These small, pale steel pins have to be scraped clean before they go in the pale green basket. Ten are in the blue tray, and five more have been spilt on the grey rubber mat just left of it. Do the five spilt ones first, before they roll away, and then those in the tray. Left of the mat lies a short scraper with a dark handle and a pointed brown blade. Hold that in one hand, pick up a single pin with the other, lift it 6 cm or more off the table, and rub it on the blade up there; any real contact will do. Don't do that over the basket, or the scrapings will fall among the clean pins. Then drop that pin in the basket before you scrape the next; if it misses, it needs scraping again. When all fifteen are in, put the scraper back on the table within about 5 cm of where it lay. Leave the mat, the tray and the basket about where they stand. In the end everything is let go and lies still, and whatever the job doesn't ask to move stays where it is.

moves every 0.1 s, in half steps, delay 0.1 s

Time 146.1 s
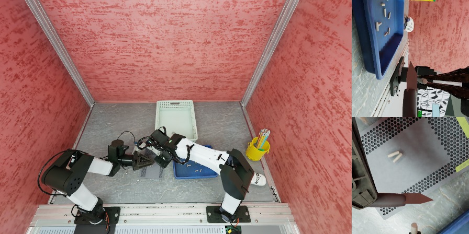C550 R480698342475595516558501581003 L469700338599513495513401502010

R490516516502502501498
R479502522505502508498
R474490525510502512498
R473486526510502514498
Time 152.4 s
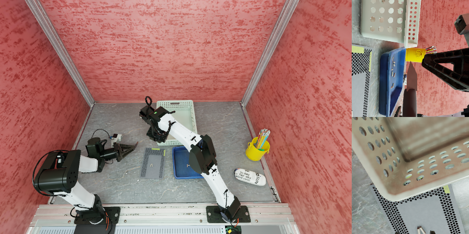C550 R474696368491599511592512462024 L443699359593512535511401505010

R489508430493508495500 L501508498
R491496450496508499500 L501508498
R482498451497506501500 L501508498
R480502450497508501500 L499508497
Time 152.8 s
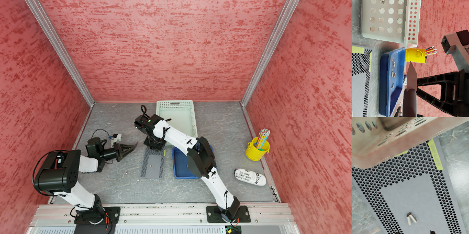C550 R472701358496600505591505460024 L443699359593512535511401505010

R480516439494508500500 L501506498
R485506454496506501500 L501504498
R479510458497512503500
R479514469498518506500
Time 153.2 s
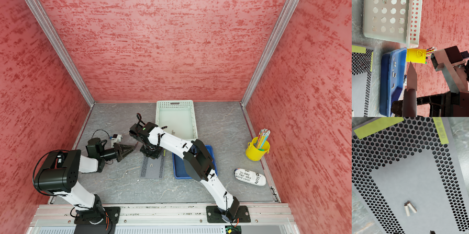C550 R468706350498600503591503458024 L443699359593513535511401506010

R482522468496522505500
R481520472496522505500
R480514473496518505500
R487506483497514503500
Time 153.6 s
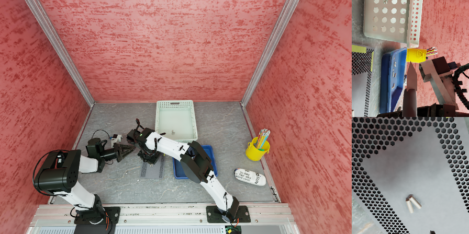C550 R465711345497600502587504450024 L443699359593513535511401506010

R495512490496514501500
R498516493496516499500
R500522494496518499500
R501526492495516496500
